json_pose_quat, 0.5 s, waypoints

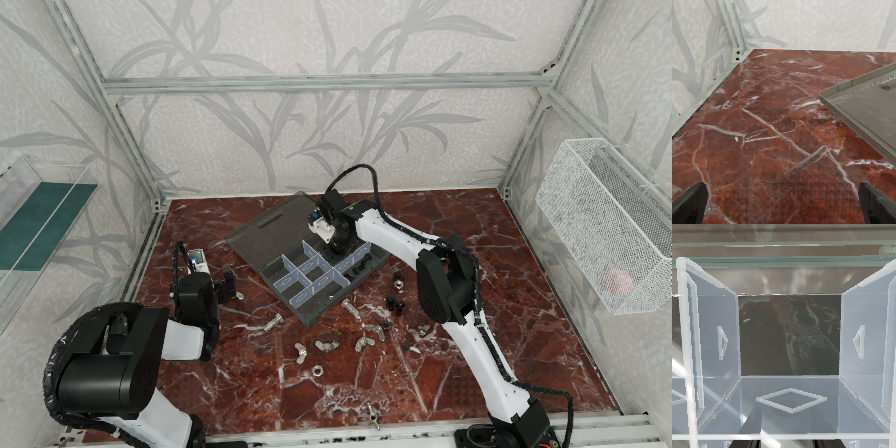R 461 23 30, 26 23 -94, 64 -77 -1, 30. L 384 342 81, 90 27 -35, 27 -96 -7, 93. Camera -120 36 816, 67 -3 -74, -5 -100 0
{"right": {"position": [0.461, 0.023, 0.030], "rotation": [0.063, -0.925, -0.336, -0.164], "gripper": 0.030}, "left": {"position": [0.384, 0.342, 0.081], "rotation": [0.106, -0.816, -0.090, -0.561], "gripper": 0.093}}

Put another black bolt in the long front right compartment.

{"right": {"position": [0.440, 0.004, 0.110], "rotation": [0.066, -0.924, -0.337, -0.168], "gripper": 0.029}}
